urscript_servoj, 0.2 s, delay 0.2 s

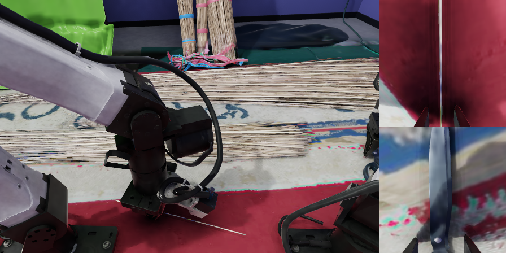R joints -39 99 57 -50 0 -22, 215 -424 14, -1 2 -100, -29 -96 -1, 44. L joints -67 78 36 -51 0 37, 69 87 14, -2 3 -100, -97 25 3, 24. Camera -164 6 432, 75 3 -66, 2 -100 -2
servoj([-0.6816, 1.7236, 0.9983, -0.8741, 0.0029, -0.3847]) # right
rq_move(134) # right
servoj([-1.1748, 1.3561, 0.6342, -0.8953, 0.0075, 0.6512]) # left
rq_move(188) # left

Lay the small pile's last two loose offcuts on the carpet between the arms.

servoj([-0.6852, 1.6789, 1.0597, -0.9802, -0.0015, -0.3451]) # right
rq_move(132) # right
servoj([-1.1772, 1.2934, 0.7409, -1.0406, 0.0028, 0.6408]) # left
rq_move(187) # left
